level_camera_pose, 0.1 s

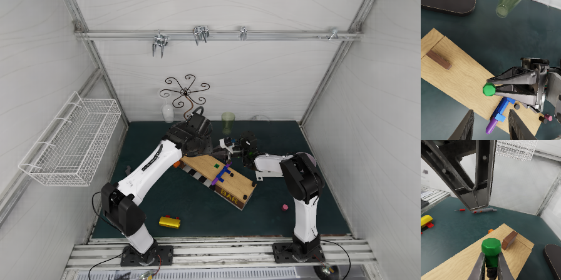R 12 702 515, -100 8 -6, -7 -23 97, 13. L -17 637 486, 27 83 49, 95 -31 0, 39. Camera 887, 1 76 65, 100 -1 0
R503675379400508494493477597013 L496659372527583549595469500039

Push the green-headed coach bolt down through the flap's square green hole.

R503674379400507495493476597000 L496659371527583549595469500039
